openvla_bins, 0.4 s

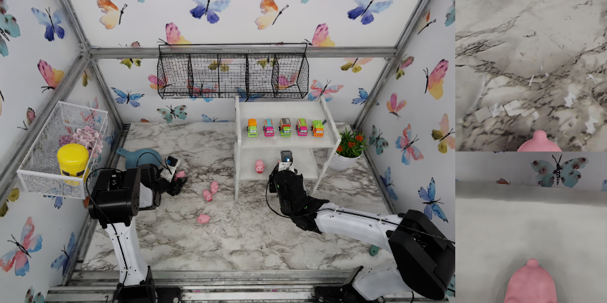R 187 57 846, 6 -53 85, 99 -4 -9, 26. L -199 101 1023, 47 -25 85, 84 43 -33, 54. Camera 872, 1 -63 -77

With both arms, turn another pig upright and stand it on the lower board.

128 128 129 128 128 128 67 128 128 127 128 128 128 156
